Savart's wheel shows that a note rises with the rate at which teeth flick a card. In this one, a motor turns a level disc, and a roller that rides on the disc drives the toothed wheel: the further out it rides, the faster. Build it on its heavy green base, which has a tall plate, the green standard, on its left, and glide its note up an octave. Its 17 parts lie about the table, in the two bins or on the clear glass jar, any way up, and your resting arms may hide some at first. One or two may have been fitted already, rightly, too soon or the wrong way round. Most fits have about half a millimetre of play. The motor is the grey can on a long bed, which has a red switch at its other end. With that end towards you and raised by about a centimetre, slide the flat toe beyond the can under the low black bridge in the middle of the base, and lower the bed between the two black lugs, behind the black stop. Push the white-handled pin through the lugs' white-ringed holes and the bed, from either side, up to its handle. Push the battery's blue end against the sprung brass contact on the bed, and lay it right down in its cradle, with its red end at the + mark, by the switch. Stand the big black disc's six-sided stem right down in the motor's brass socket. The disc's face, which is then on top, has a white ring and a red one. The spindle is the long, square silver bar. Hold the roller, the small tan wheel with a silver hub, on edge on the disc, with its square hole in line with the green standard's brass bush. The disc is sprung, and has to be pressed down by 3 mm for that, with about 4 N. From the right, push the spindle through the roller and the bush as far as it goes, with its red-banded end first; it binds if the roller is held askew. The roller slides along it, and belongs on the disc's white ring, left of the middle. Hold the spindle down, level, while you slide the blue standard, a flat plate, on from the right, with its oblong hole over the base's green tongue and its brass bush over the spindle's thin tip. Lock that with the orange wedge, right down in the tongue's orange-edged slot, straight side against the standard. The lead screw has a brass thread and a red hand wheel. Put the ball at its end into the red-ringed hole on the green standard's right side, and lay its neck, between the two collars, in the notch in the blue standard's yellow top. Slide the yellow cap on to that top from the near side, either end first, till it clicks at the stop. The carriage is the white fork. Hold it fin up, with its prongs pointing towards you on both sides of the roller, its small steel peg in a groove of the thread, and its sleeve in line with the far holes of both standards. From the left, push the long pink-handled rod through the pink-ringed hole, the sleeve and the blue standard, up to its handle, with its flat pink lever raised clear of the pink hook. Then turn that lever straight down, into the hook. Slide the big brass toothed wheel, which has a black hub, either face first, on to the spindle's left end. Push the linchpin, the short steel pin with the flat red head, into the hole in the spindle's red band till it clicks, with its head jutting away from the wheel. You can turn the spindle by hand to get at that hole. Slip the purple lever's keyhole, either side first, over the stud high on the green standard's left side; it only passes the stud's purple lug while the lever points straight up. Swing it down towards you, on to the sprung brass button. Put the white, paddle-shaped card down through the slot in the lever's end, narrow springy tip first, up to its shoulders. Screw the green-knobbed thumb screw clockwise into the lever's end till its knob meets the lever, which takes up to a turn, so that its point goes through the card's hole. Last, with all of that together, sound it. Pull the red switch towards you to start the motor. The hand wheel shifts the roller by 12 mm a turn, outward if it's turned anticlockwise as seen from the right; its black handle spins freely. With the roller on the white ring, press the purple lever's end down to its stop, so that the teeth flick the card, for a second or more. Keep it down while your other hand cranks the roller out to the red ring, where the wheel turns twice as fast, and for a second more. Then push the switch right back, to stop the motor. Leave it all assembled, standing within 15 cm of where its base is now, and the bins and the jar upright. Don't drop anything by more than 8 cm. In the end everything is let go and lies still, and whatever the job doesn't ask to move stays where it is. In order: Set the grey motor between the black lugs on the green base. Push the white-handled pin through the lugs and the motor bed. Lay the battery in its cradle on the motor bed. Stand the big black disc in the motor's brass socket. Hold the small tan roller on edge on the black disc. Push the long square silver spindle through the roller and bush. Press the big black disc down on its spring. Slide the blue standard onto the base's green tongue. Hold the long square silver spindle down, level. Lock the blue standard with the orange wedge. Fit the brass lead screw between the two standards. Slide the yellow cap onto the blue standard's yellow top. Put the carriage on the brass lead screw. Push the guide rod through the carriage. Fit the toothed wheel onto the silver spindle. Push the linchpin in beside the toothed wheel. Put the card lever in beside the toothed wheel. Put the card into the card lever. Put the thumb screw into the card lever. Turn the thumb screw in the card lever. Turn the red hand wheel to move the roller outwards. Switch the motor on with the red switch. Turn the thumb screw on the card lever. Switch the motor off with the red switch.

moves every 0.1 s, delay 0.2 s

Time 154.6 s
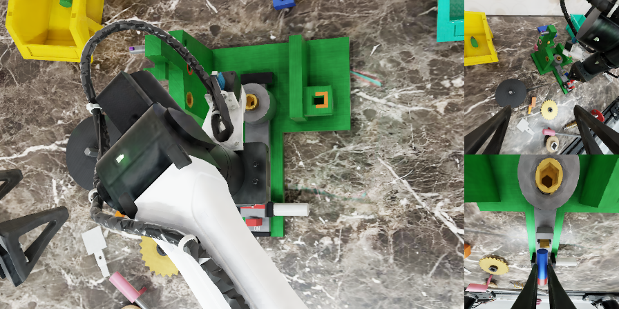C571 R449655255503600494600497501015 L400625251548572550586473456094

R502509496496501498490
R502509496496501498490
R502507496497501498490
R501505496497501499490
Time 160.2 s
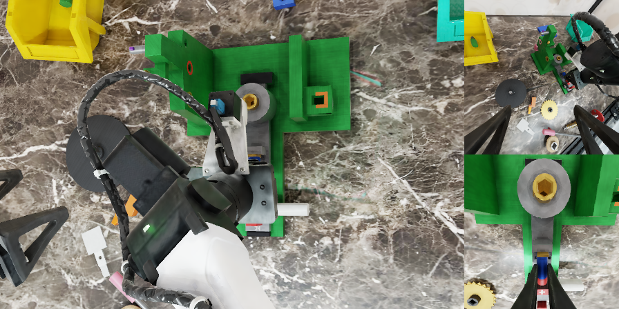C571 R450661256505597525600494500015 L400625251548572550586473456094

R499503500
R499503500
R499503500
R499503500
R499503500
R499503500
R499503500
R499503500
R499503500
R500501500501500500490
R500500500500500500490
R500500500500500500522
R500500500500500500522
R500500500500500500518
R501502493497499499500
R501503489495499499500
R501503488495499499500
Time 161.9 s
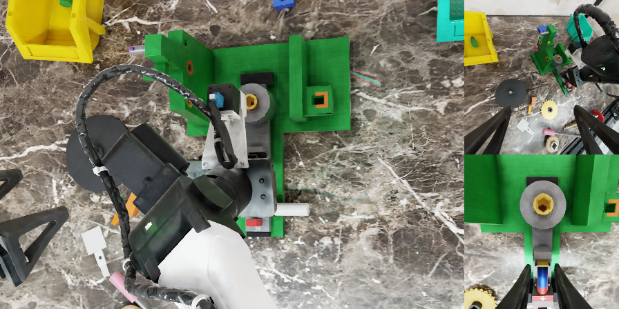C571 R450660259505595530600495499036 L400625251548572550586473456094

R501503489495499499500
R500502491496499500500
R500502494497499500500
R499501496
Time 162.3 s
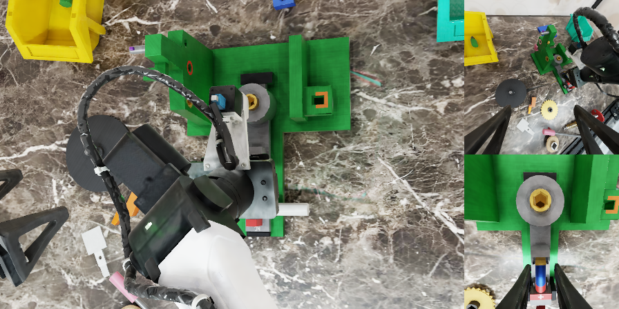C571 R451660258506596527600494499036 L400625251548572550586473456094

R499501498
hold
hold
hold
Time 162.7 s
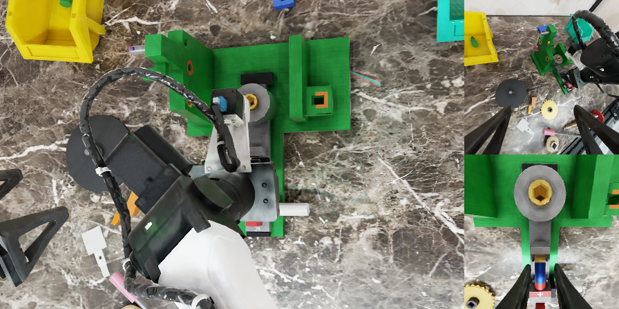C571 R451661257506596526600494499036 L400625251548572550586473456094

R500486496 L500503500503504496460
R500471492 L499506501506509491460
R507469496500500506500 L493516508510513492460
R513471501501501512500 L488521516514515495477
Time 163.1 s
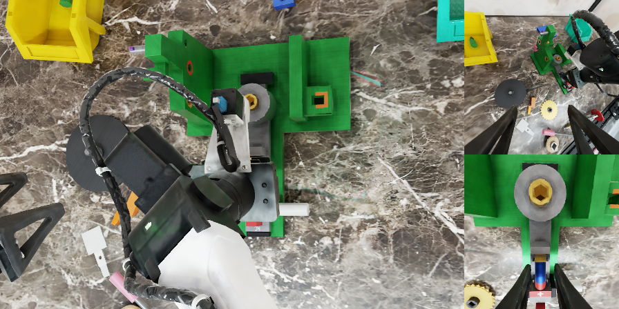C571 R451660256506597525600494499036 L400626251550571550585472455065

R514478503501501512500 L493514516514514497486
R520479511502501514500 L492517517516514500500
R522479517504500516500 L489519517518514502500
R523480515504499516500 L487522516517513503500
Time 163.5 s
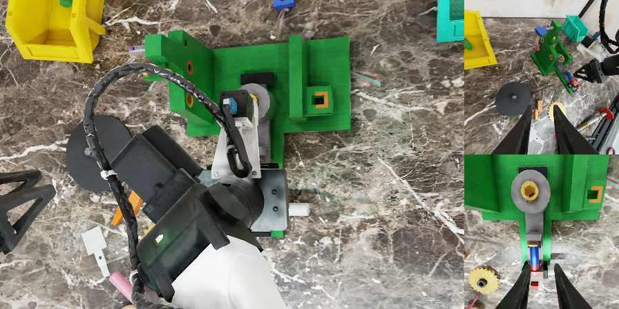C571 R455654256499597524600502498036 L395634255558564550579472445032

R525473518506497517500 L485527515516512505500
R523469520508494517500 L485528513517512506500
R522471518508493515500 L486526511516511506500
R525471516510491514500 L486530507516511506500
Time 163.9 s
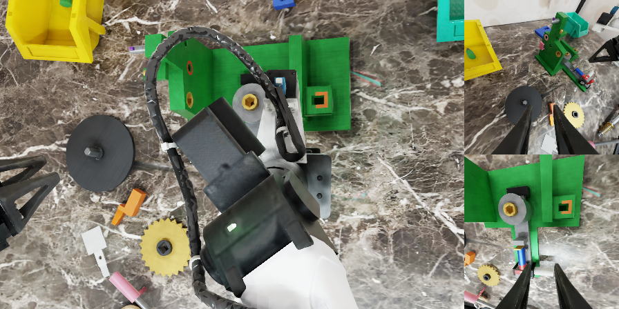C571 R466649260486596525599515496036 L390643260560560553575482436032

R526472514511489513500 L487532505516511507500
R524474511511489512500 L489530502515510506500
R526471511513488511500 L492529500513509503500
R527470510514487510500 L495526500513509499500
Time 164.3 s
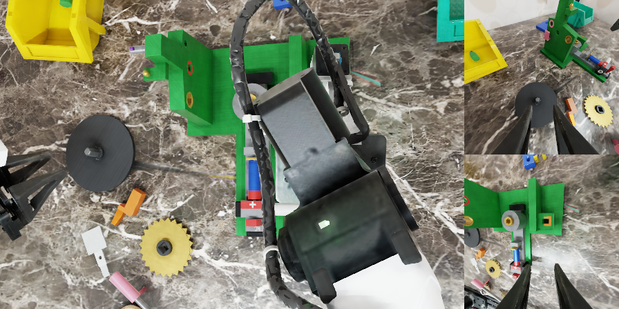C571 R478643264475592530597526501036 L384655261560559554571493430032

R526472508514487509500 L497523499512508497500
R528472506515487508500 L500513499509507497500
R528472503516486507500 L503501500508506498500
R526474501516487506500 L504494501506504498500
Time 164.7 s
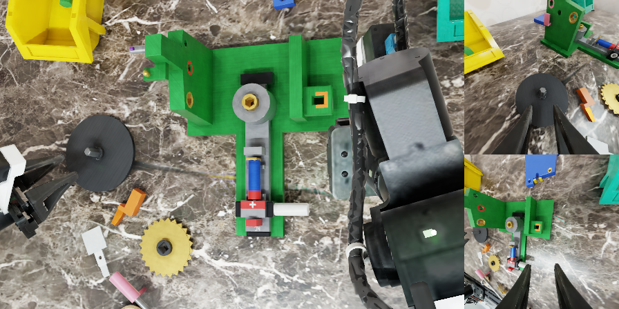C571 R488636266466586537594533510036 L382664261563555555567498426032

R528473498517487506500 L503496500504503498500
R527474495517487505500 L503498498502502498500
R526476494517487505500 L503499497501502498500
R515481495514489504500 L503500497
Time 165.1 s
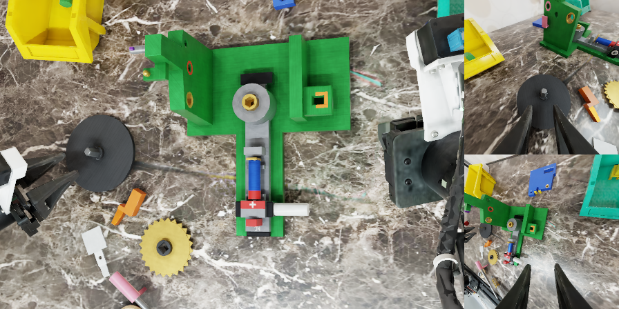C571 R499632266460581543592535519036 L382663262564552556565502424032

R510484493512490504500 L502501497
R508486492511492504500 L501502497
R509486491511493504500 L500502498
R510486492510495503500
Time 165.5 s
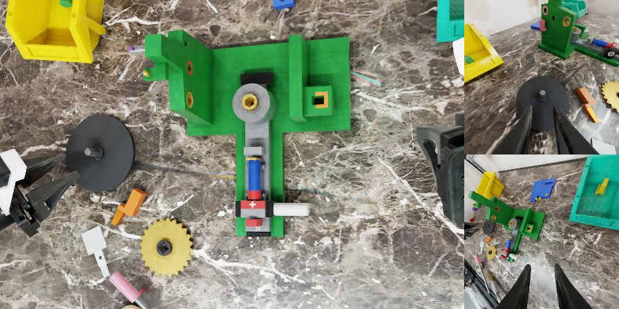C571 R506628264455576548589535529036 L383662262565551556564502423032

R507486494510494503500
R505488495509495502500
R505490494508495503500
R504491493507496502500
